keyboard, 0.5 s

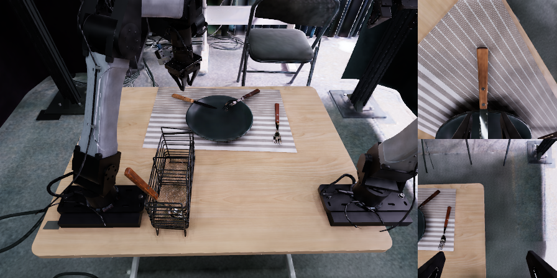R 420 239 578, -1 87 49, 100 1 0, 95. L -72 481 676, 2 100 2, 65 -2 76, 34. Camera 562, 0 74 67, 100 -1 0

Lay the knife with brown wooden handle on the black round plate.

L> f10 s1 x1
